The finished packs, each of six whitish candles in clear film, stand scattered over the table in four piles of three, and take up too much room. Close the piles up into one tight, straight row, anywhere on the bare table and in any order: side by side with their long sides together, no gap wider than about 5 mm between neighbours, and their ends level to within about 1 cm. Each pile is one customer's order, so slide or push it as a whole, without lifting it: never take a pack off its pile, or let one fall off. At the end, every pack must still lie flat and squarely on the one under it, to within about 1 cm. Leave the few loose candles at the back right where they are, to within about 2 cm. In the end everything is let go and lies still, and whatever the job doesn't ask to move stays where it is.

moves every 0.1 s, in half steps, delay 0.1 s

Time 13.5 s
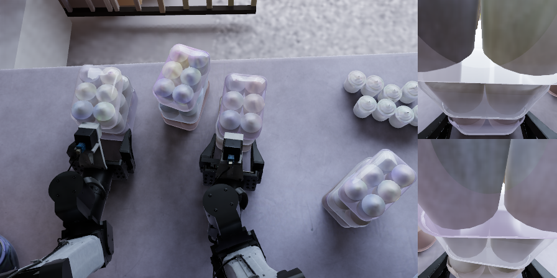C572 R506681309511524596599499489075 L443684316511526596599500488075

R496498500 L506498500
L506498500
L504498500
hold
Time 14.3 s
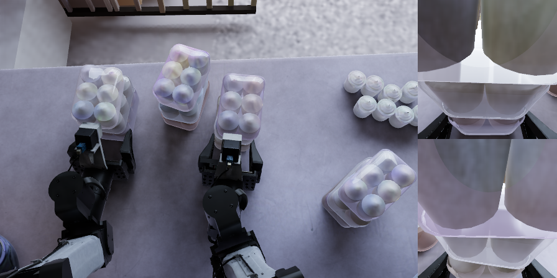C572 R506681309510523597599499490075 L444684316512526596599500487075

hold
hold
hold
hold
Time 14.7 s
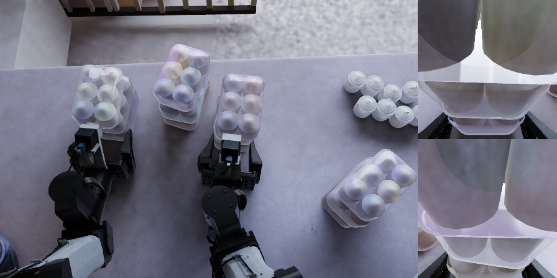C572 R506681309510523597599499490075 L444684316512526596599500487075

L498498500500498500520
L498498500500498500520
L498502498500498500516
L497534488486498497500
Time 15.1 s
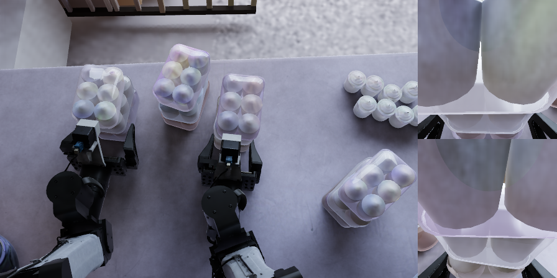C572 R506681309510523597599499490075 L443677318513517598599503487093

L499550484478496497500
L499552484478496497500
L494536470482496497500
L483516457488494499500
